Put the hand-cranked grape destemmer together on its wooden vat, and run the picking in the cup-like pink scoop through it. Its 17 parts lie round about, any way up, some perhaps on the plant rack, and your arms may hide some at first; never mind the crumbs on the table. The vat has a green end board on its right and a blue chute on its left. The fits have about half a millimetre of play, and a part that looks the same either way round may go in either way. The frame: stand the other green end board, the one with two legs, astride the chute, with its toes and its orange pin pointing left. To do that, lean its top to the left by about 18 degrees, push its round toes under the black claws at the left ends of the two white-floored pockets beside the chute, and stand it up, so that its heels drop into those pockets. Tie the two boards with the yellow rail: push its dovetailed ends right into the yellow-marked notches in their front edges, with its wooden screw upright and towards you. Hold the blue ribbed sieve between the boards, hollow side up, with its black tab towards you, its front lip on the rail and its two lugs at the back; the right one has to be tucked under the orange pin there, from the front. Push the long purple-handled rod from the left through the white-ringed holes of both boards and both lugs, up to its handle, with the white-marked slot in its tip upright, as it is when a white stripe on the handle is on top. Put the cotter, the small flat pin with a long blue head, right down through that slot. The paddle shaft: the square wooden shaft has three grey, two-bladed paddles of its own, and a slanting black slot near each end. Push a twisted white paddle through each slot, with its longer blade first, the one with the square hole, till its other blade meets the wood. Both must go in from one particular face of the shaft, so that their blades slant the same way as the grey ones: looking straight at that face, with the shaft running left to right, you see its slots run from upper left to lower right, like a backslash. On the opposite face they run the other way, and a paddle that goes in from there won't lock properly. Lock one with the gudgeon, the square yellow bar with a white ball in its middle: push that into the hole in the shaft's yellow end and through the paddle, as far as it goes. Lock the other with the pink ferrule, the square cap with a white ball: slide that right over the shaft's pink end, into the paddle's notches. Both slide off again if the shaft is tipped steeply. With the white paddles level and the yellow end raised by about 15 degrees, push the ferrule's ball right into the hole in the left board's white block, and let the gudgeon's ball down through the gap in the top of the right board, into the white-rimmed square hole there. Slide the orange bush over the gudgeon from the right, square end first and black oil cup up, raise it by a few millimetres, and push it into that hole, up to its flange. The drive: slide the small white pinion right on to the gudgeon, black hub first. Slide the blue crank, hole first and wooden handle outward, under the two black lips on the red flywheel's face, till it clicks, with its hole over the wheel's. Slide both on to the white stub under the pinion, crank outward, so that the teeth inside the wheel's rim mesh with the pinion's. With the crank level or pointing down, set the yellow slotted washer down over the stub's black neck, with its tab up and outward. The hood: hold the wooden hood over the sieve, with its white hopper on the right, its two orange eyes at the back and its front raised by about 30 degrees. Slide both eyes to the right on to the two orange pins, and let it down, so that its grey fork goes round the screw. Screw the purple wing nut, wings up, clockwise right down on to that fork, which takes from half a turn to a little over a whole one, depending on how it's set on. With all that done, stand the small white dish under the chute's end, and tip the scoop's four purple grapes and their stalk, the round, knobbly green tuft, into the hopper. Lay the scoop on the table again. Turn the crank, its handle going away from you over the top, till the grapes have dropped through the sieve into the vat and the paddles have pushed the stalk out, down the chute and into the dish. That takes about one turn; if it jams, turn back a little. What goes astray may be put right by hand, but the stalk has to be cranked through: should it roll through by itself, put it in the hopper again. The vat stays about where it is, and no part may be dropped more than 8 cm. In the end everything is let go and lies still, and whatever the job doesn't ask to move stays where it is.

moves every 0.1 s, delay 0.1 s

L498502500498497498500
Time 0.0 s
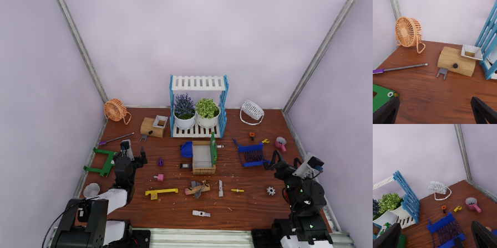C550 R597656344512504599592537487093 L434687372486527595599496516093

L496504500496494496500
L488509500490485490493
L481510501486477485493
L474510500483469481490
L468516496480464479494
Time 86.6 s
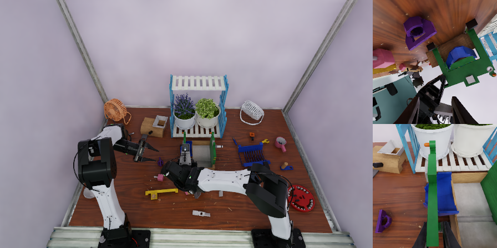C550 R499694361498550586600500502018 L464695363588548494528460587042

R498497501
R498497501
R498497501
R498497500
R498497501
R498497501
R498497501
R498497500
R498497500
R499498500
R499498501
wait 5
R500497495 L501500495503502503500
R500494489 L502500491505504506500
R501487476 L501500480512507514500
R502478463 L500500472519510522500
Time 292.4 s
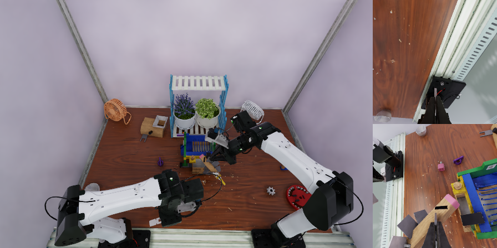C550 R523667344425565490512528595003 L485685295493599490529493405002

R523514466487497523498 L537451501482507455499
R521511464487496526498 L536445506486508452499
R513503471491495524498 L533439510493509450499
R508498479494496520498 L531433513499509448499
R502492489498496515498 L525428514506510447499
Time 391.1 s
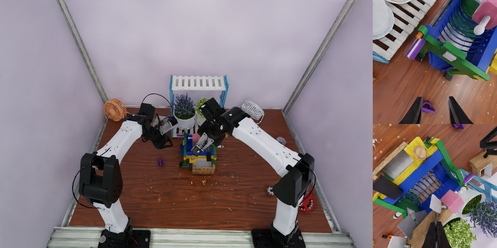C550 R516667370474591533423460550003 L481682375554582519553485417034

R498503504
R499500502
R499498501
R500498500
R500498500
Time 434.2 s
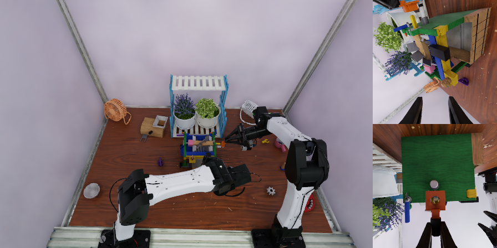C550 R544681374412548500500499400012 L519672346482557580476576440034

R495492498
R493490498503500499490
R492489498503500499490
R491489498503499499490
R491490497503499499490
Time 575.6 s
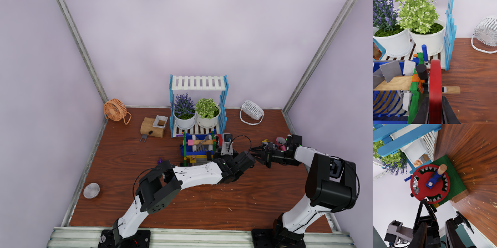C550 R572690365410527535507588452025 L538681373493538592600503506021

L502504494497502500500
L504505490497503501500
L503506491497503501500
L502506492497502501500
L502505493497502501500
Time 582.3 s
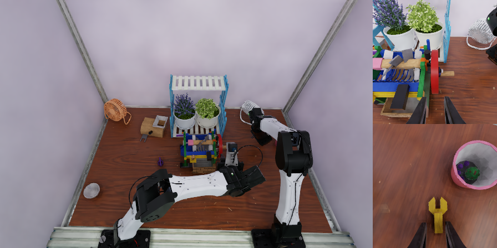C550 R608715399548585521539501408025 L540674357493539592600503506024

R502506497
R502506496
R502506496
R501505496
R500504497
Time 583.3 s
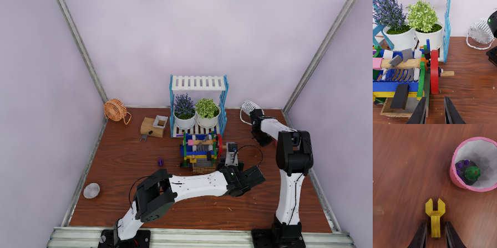C550 R609717398547586520539500408025 L540674357493539592600503506024

hold
R500499501500500500474
R500499501500500500474
R500499501500500500491
R500499501500500500491
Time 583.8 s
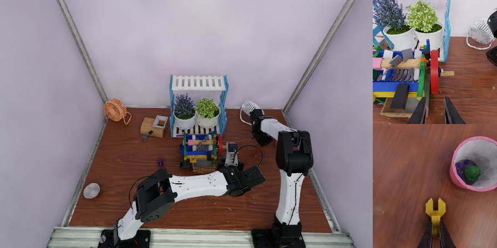C550 R608717398547586520540500408010 L540674357493539592600503506024

R500499501500500500491
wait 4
R500493500 L491499500499500500500
R500486500 L482498501498500500500
R491475498499500505491 L460495499496501500500
R482466496499500510491 L440488497494502499500
R465462489497503522491 L426476496493502497500
R450462481495505532491 L424470496493503495500
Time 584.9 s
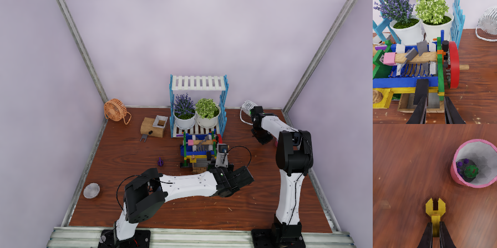C550 R606713398542589518540500408010 L527677356492544589600507505024

R441460474493508540491 L425476494493504496500
R436460471492509544491 L425485492491506498500
R432459469491510547491 L426490491490507500500
R429459468490509548490 L426491490490507501500
R426457468490509549490 L425492489490508502500
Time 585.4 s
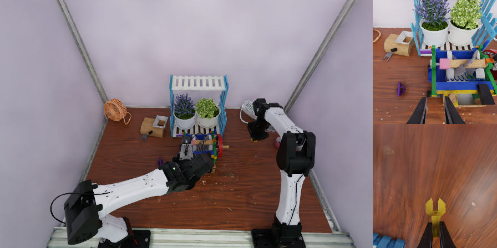C550 R589705393503600508531507405010 L498667355496552585600501504024

R425454469490509549490 L425496487489509503500
R426451471491509549490 L425498486488510504500
R426451471491509550490 L428500484487511504500
R430454471490509549490 L434502483487513505500
R431454476491509547490 L440505482486514505500
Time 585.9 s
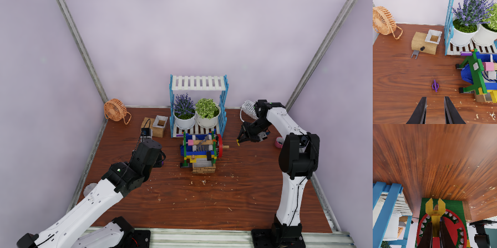C550 R562695382445584497515506401010 L460659354497560580600499505024

R443457484495507539490 L461506484488516503500
R455460490498505531490 L480502486492516501500
R472465495501503521490 L501499490496516499500
R483471497502502514490 L509497492499513499500
R489476497503501509491 L510495495501509499500
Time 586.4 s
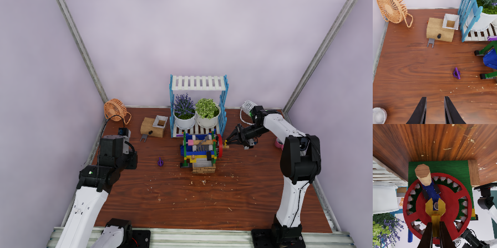C550 R547688377420559496505500400010 L442661350500571571600502498024

R491479495502500507491 L507494497502506499500
R493481494502500506491 L504494498503504499500
R493481493502500505491 L504493498503503499500
R494484494502499504490 L502494499503501499500
R495489496501499503490 L501495499
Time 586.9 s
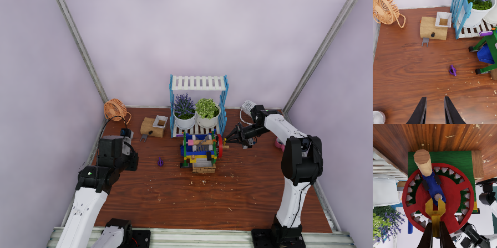C550 R545684377417555498504502400010 L444661349505571570600502492024

R498497498 L500497500
hold
R501502500
R501503500
R501503500
R501503500
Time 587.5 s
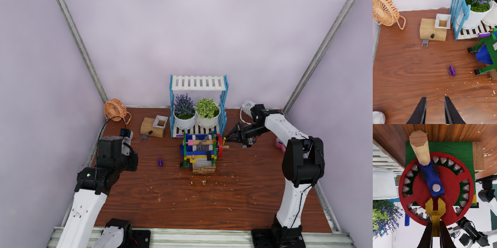C550 R544682376415553498505503400010 L444660349505570571600501492024

R501502500
R501502501
R501502501
R501502501
R501502502
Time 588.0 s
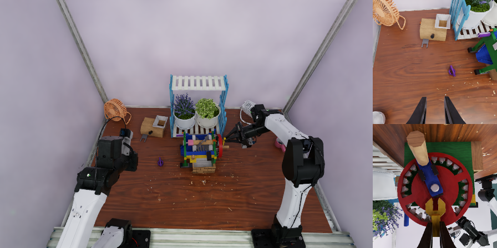C550 R544682376415553497505502400010 L444660349505570571600501492024

R501502502
R500502501
R500502501
R500502501
R500502502
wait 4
R501500501
R502500501501501500490
R502501501501501501490
R501501500500501502490
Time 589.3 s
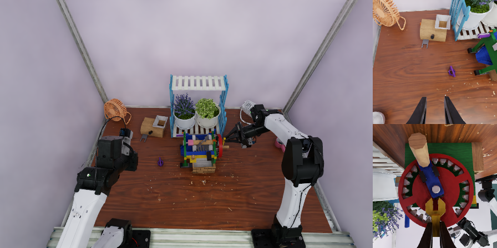C550 R544683376415553497505502400010 L444660349505570571600501492024

R501502499499500503490
R501503498499500504490
R500503497498500504490
R500504497498500504490
R497504496498500504490
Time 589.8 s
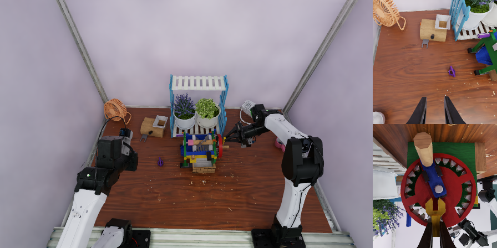C550 R544683377415552498505504400010 L444660349505570571600501492024

R495505495498499504490
R495504495498500503490
R496503496498500503490
R498503496497500503490
R497501496497500503490
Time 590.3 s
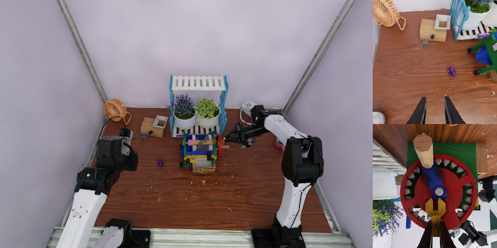C550 R544683377414551498505505400010 L444660349505570571600501492024

R498501496497500502490
R498501496497500502490
R498502496497500502490
R498502496
R499502498
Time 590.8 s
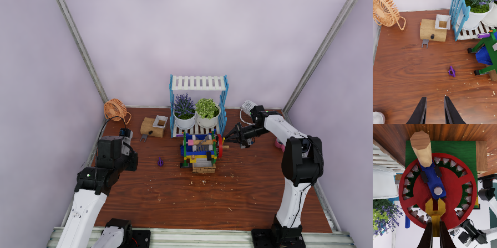C550 R543683377413550497505504400010 L444660349505570571600501492024

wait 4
R499501499
R499502499
R499503499
R500504499
R500506499
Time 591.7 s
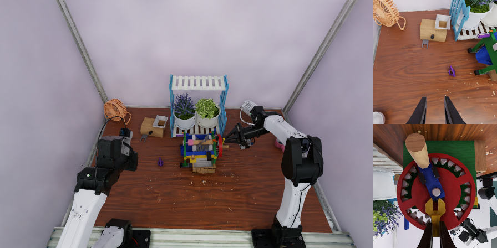C550 R543684376413549497505502400010 L444660349505570571600501492024

R500507498
R500508498
R499508498
R499508498
R500508498
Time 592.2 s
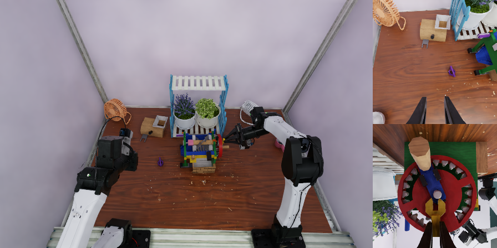C550 R543684377413548497505503400010 L444660349505570571600501492024

R500508497
R499508497
R499507497
R499507497
R500500500500500500490
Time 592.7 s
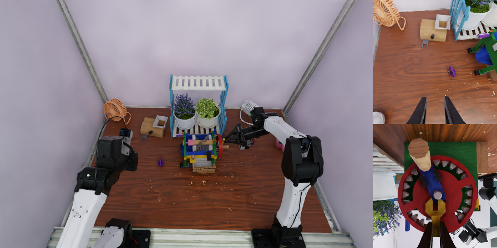C550 R543685377412548498505503400010 L444660349505570571600501492024

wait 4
R500499499
hold
R500499498
R500499497
R500499497
R500499497
R500499496
R500499497
R500499497
R500500497
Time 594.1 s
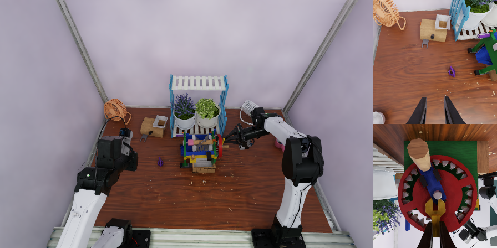C550 R543685377411546498504503400010 L444660349505570571600501492024

R500499497
R500499497
R500499497
R500500497
R500500497
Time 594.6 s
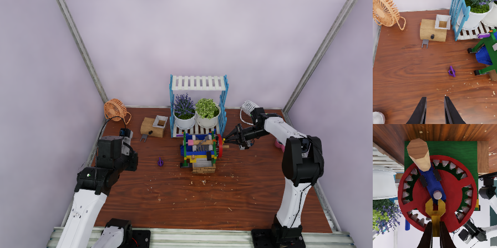C550 R543685377411546498504504400010 L444660349505570571600501492024

R500500497
R500500497
R500500497
R500500498
R500500498
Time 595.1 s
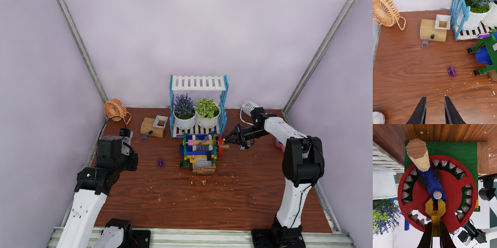C550 R543685376412548498505505400010 L444660349505570571600501492024

R501500498
R500500498
R500500498
R500500498
R500500498
R500500498
hold
R502500499498501500491
R504500500497502500491
R504499500497503499491
R504499500497503499491
R504499500497503499490
R504499504
R504499507502502500490
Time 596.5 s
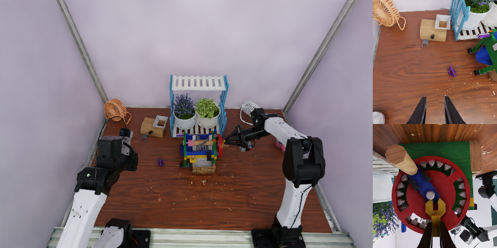C550 R543685374412548497503499400010 L444660349505570571600501492024

R503498510505502501490
R503496512507501501490
R502496511507501501490
R501496510507500501490
R501497509506500501490
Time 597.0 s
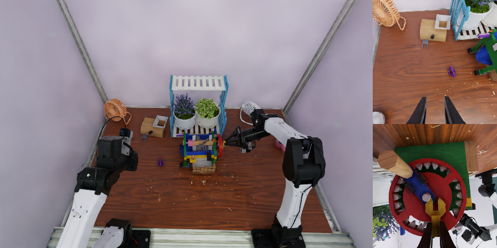C550 R544685373413549496502495400010 L444660349505570571600501492024

R501497508506500501490
R501497508505500501490
R501498507505500500490
R502499507504500500490
R502499506504500500490
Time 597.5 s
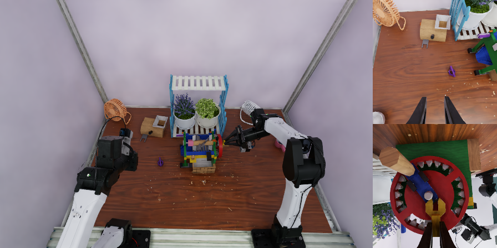C550 R543685374412548496502497400010 L444660349505570571600501492024

R502499506504500499490
hold
R498502492495500500490
R497502490493499500490
R497502491493500501490
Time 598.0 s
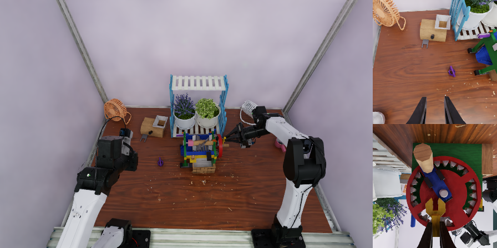C550 R545684378413549502502507400010 L444660349505570571600501492024

R498502492494500501490
R499501495496500501490
R499501496497500501490
R499501497
R498501498
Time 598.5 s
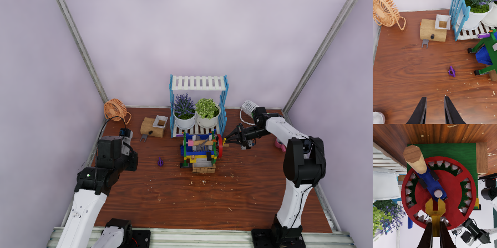C550 R545684377413549500502503400010 L444660349505570572600501492024

R498501498
R499501499
hold
hold
hold
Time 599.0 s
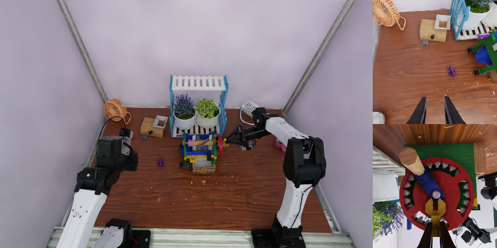C550 R545684376413549499501501400010 L444660349505570572600501492024

hold
hold
hold
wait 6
R498500499
R497500498500499499490
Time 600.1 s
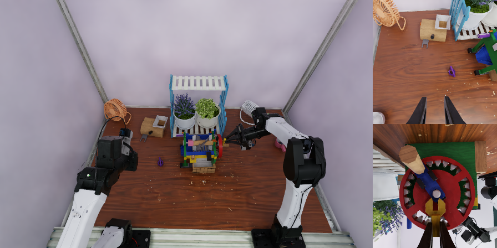C550 R544684376412548499501502400010 L444660349505570572600501492024

R497500498
R498499498
R500499499500499498490
R500499499
R499499499
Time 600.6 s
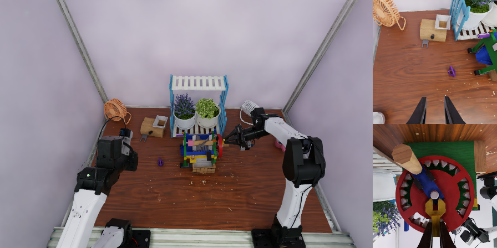C550 R543685376412548498503501400010 L444660349505570572600501492024

hold
R498499500
R498499500
R498499500
R497499500
R497499500
R498499500
R498498500
R498498500
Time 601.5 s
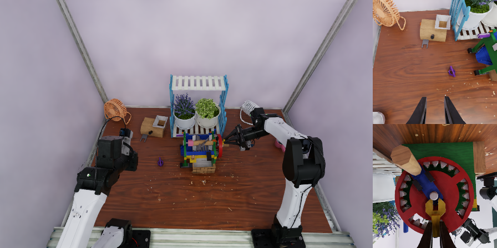C550 R543685375413549498503501400010 L444660349505570572600501492024

R498498500
R498498500
R498498500
R499498500
R499498500
R499498500
R499498500
R499498500
R499498500
R499498500
R499498500
R499498500
R499498500
R499498500
R499498500
R499498500
R499498500
R499498500
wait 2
R500499500
R501500501
R501501501
R501502501
R501503501
R501504501
R501506501
R501506501
R501507501
R501508501
R501509500
R501509500
R501509500
R501509500
R501509500
R501509500
R501509500
R501509500
R501509500
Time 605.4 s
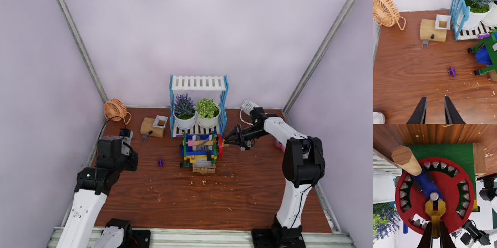C550 R543685376414550498503501400010 L444660349505570572600501492024

R501508500
R501508499
R501508499
R501507499
R502507499
R502507500
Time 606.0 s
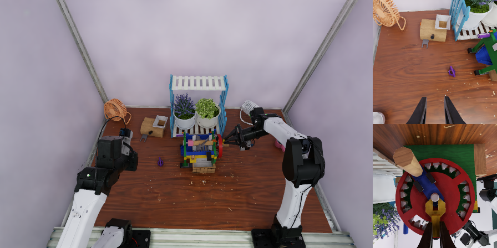C550 R543685376413550498503502400010 L444660349505570572600501492024

R503507500
R503507500
R504507500
R504507500
R504507500
R504507500
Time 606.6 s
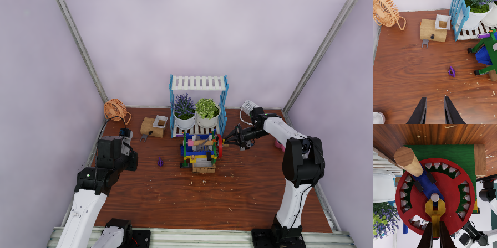C550 R543685376413550498504503400010 L444660349505570572600501492024

R504507500497501500490
R504507501497501500490
R504507501497501500490
R504506501
R504505501
R503505501
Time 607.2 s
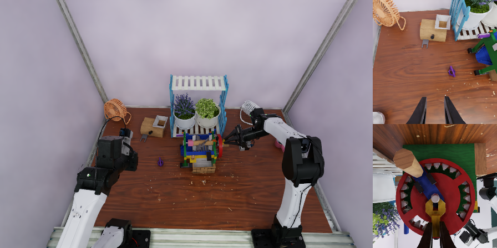C550 R543686376412548498504502400010 L444660349505570572600501492024

R503505501
R503505501
R503505501
R503505501
R504505501
R504505501500501497490
R505505501500501496490
R505505501500501496490
R506505501500501496490
R506505501500501496490
R506505501499501496490
R506505501499501495490
R506504501499501495490
R505501500500501496490
R505498500500501497490
